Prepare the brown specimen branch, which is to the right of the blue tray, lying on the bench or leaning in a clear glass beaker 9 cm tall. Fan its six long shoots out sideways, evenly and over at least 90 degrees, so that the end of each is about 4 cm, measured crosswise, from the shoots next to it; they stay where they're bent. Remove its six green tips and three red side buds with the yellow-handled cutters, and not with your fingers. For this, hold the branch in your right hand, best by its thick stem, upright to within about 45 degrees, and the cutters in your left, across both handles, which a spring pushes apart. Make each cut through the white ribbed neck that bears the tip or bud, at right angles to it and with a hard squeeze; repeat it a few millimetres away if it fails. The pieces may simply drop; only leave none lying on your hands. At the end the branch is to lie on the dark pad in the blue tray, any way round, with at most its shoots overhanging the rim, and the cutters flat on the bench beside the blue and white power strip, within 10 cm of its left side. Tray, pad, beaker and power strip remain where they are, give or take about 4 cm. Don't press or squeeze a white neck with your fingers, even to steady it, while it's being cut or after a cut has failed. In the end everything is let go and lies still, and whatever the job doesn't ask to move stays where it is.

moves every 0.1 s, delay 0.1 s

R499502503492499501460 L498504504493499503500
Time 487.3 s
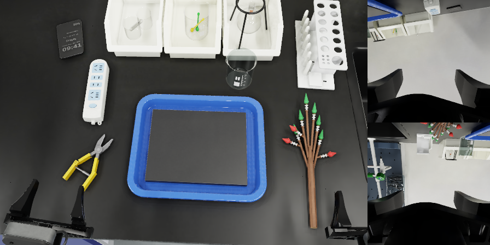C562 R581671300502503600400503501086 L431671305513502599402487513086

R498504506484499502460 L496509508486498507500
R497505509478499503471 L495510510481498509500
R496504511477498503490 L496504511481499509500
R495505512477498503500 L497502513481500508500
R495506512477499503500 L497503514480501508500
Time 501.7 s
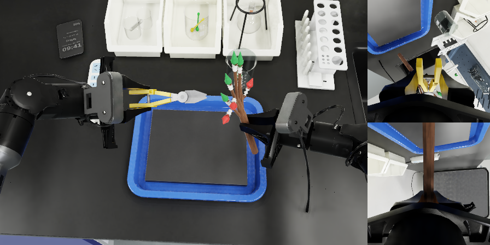C562 R524664335414533539458497409015 L479647340578554532498452588034

R492486498497497510490 L510483501503499494490
R493485498498498510490 L508483501503499494490
R493485499498498510490 L508483500503499494490
R494485499498498510490 L507483500503499494490
R494484499498499510490 L507483500503499494490
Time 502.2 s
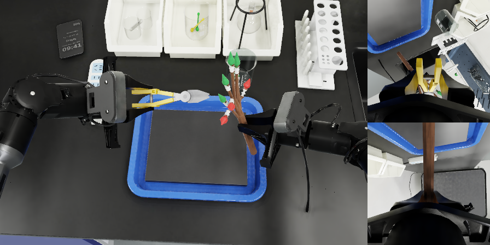C562 R523665335413533537460496408015 L480647340578554532497452588034

R495485499499499508490 L506485500503499495490
R497488501499500506490 L504489499502499497490
R498493501500500504490 L502493499
R499497501 L500496499
L500498499
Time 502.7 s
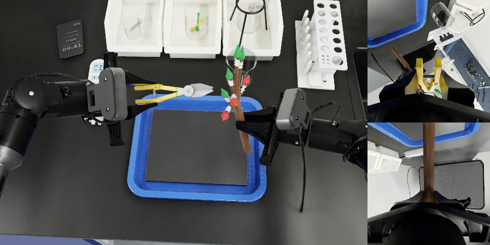C562 R522661334410527535462493408015 L482644340580549533494451587034

hold
hold
hold
hold
R500502499 L506498499
R500503500500500499490 L511495498500500499490
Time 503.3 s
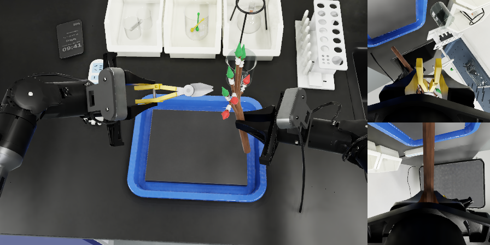C562 R522661335410526535461492408015 L482643340580549534494451587034

R500503500 L511495498
R501504500 L509498499
R501504500 L508499500
R501504500 L505500500
R501504500 L503501501
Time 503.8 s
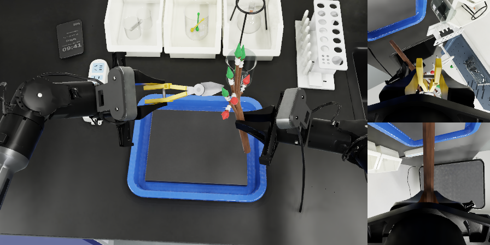C562 R522661335410526535461492408015 L487641339581548533493451587034

R500504499499501498490 L502502502
R501503501 L501502500501500501490
R504502503499502499490 L500502498500501501490
R505502504 L500503495
R505502506499503499490 L502504493500503502490
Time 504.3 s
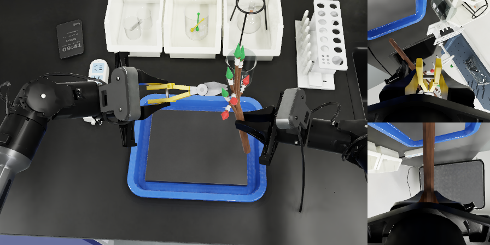C562 R522661335410527535462492408015 L488641339582547533493451587034

R505502505499503499490 L501504493500503502490
R505502505499503499490 L501506495
R505502505499503499490 L501506495
R505502505499503499490 L501506495
R504502505499503499490 L501506495
R504502504 L501506495
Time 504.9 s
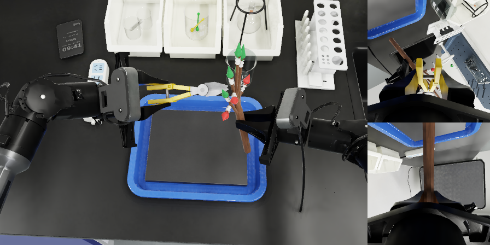C562 R522661335411527536461492408015 L488640338582547533493450587034

R502501503 L500505495
L500504496
L500503498
L500502499
hold
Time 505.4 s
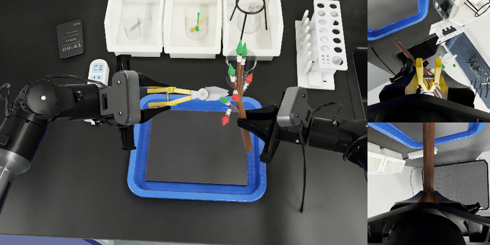C562 R523662336412528538459492409015 L488641337582548531496450587034

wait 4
R502498502500501501490 L501502497499501500490
R504497504500502501490 L501503494499502501490
R505497506500503502490 L502503492
R506496507500503502490 L502503491500503501490
R506495508500504503490 L502503492500503501490
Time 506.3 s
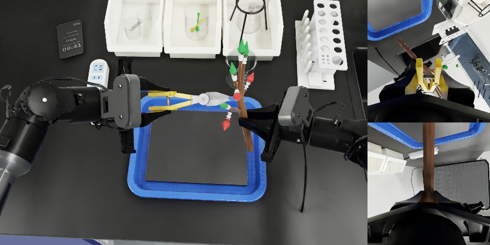C562 R524662337412527539458491410015 L489643335582550529498451587034

R506495508499504503490 L502504492499503501490
R505495507499503502490 L501502494
R504497505 L501501496
R503498504
R502499503
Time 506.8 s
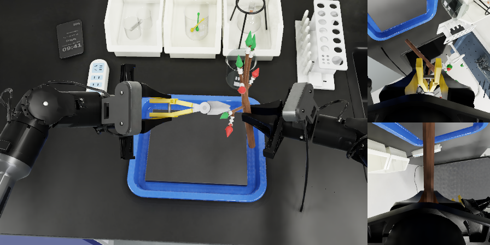C562 R525660339413526541455490411015 L489644332582551527502452588034

R502500503
R501500502
R501500502
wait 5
R500498500 L494501501500500501490
R500498499501500501490 L489501501
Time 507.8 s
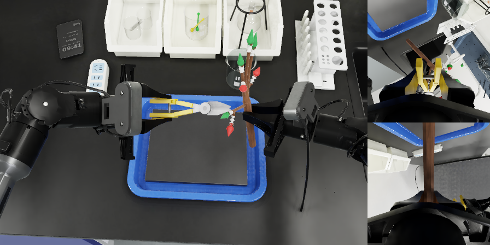C562 R526660339413526542455490411015 L489644332582551526502452588034

R500497499 L486502502
R500497499 L484502504
R498508496502497499490 L487502511501498499490
R497515494503495496490 L491501516500496498490
R496520492504494495490 L493500518499496497490
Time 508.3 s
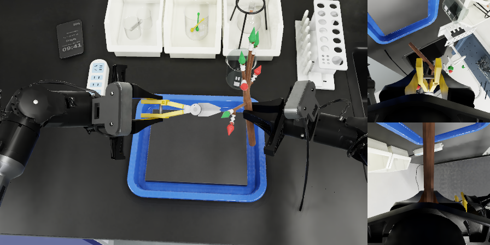C562 R526660340413525542454490412015 L485645333581552526503452588034

R496516491503495496490 L495501516499496497490
R495516490503495496490 L498499516500496497490
R495514489502495497490 L500497515500496496490
R495514490502495497490 L500497515500496496490
R495513490502495497490 L500496515501496497490
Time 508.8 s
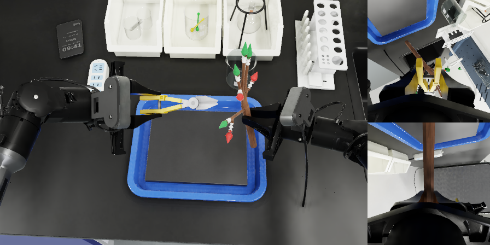C562 R526666339413528541456495410015 L484646336582551527499455589034

R494513490502495497490 L500496515501496497490
R494513490501495497490 L500496515501496497490
R494513489501495497490 L500496514500496497490
R494510490501495497490 L500495512501497497490
R495507490501496498490 L499495510501497497490
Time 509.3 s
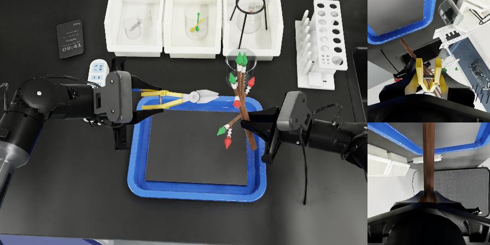C562 R526669339413530539458498409015 L484647339582550528496455589034

R495505491500496499490 L499494509501497498490
R495505491500496499490 L499495508
R495504491500496499490 L499495508
R495504490500496499490 L498496508
R496504491500496499490 L499497506
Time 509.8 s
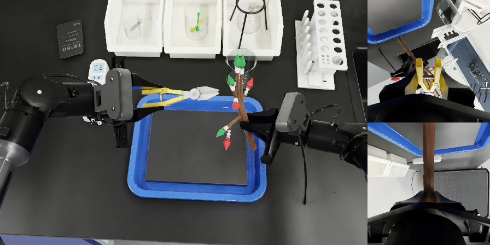C562 R525670339413530539459498409015 L485646340582549529495455589034

R497502493500497499490 L500497503
R498500495 L500498502
R499499497
R500499498
hold
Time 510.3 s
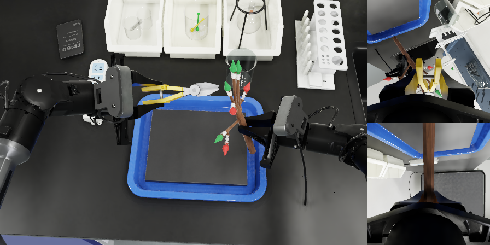C562 R524671337412531536461499408015 L485646341582548530493455589034

hold
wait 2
R500500500 L503498501
R499501499 L507497502500500499490
L509496502
R500501500501500499490 L511497500
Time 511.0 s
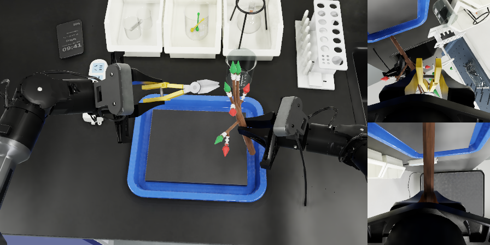C562 R524671336412531536462498408015 L485645342582548531492455589034

L509498499
L506499498
L505500498
R501499503 L504500496
R503499504501501500490 L503500494501502501490
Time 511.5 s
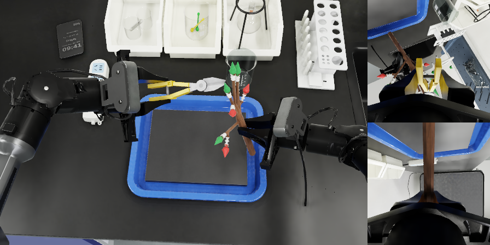C562 R524672336412531536462498408015 L488644342583547531492456589034

R504499506500502500490 L503501493
R504499507500503500490 L504501491500503501490
R503499506 L504501491500503501490
R503499506 L502501492501503501490
R503499506 L502501492
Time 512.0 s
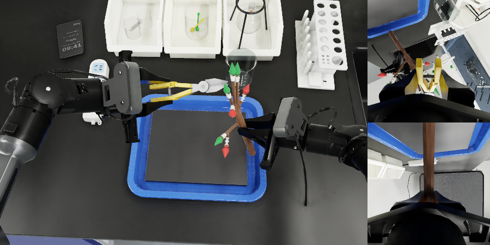C562 R524672336412532536462499407015 L489644341583547530492456589034

R503499506 L502501492
R503499506 L502501492
R503499505 L502501492
R502499505 L502501494
R502499504 L502501495
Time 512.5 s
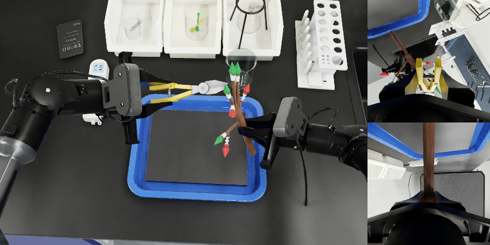C562 R525672337412532536461499408015 L489644341583547530493455589034

R502499503 L502501496
R501500502 L501501497
hold
hold
hold
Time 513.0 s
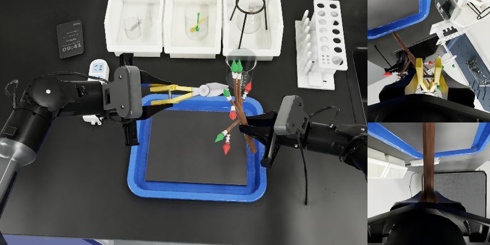C562 R525671337413532538460499408015 L489644340583547530494454589034

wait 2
R501501502 L502500498
R502501503499501500490 L503500495499501500490
R503501504 L504500495
R504502504499502501490 L503501493498502501490
R505501505498503501490 L502502492
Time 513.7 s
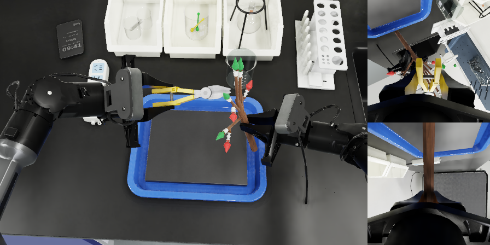C562 R526671338413531539459500409015 L490644339584547528495455589034

R504502504498502501490 L501502492499502501490
R503503503 L501501495
R502503502 L500500498
R501503501
R500503500
